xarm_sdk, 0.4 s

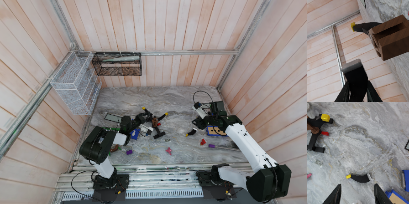R 297 -217 178, 51 35 -79, 56 -83 0, 50. L 370 86 148, 67 -74 -8, 24 31 -92, 26. Camera -117 59 880, 63 -1 -78, -2 -100 0
right.set_servo_cartesian([297.0, -217.0, 178.1, -179.8, -37.9, 34.1])
right.set_gripper_position(457)
left.set_servo_cartesian([370.3, 85.9, 147.6, -94.7, 22.5, -139.5])
left.set_gripper_position(243)

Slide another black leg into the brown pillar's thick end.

right.set_servo_cartesian([296.8, -217.1, 178.0, -179.8, -37.8, 34.1])
right.set_gripper_position(464)
left.set_servo_cartesian([371.1, 85.3, 122.8, -96.7, 22.2, -140.2])
left.set_gripper_position(107)
